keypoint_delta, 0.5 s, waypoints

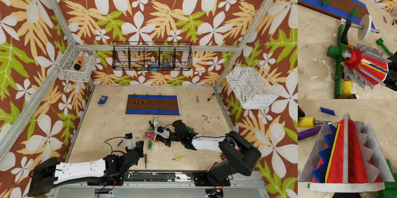R 58 804 328, -85 51 16, 19 1 98, 14. L -37 768 283, 44 42 80, 83 -53 -18, 10. Camera 874, 1 78 63, 100 -1 0

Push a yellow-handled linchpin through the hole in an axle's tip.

R497500501503501513497500487 L502496506491505502508494498
